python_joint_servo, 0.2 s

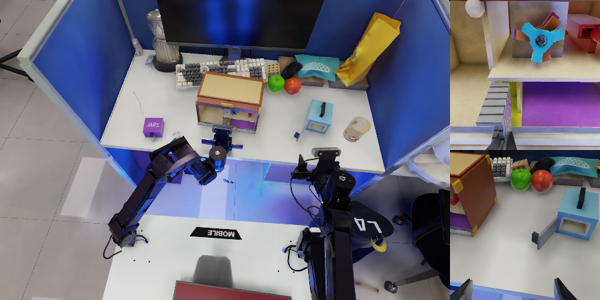R joints -7 26 24 -16 -15 -3, 264 -295 198, 93 12 -33, 12 -99 -2, 56. L joints -47 140 63 72 -40 -2, 453 -5 43, 99 -11 -8, -11 -99 1, 3. Camera -118 -21 908, 48 1 -88, 6 -100 2
right.servo_j([-0.123, 0.461, 0.414, -0.272, -0.260, -0.059])
right.gripper.move(0.056)
left.servo_j([-0.825, 2.440, 1.093, 1.261, -0.700, -0.029])
left.gripper.move(0.003)

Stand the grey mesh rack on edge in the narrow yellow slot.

right.gripper.move(0.058)
left.servo_j([-0.814, 2.450, 1.120, 1.242, -0.681, -0.027])
left.gripper.move(0.000)
